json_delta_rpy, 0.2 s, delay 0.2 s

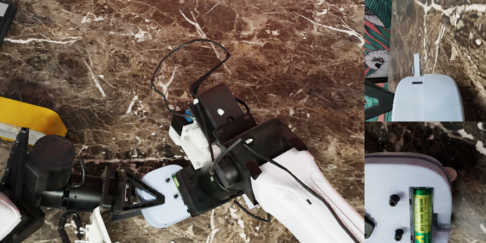R 224 -4 68, -19 34 -92, 59 -71 -38, 0. L 199 56 44, 16 -93 -33, -22 29 -93, 38. Camera 124 -13 754, 30 8 -95, 25 -97 0

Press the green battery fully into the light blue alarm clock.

{"right": {"position": {"x": -0.7, "y": 0.3, "z": 0.1}}, "left": {"grip": 0.23}}
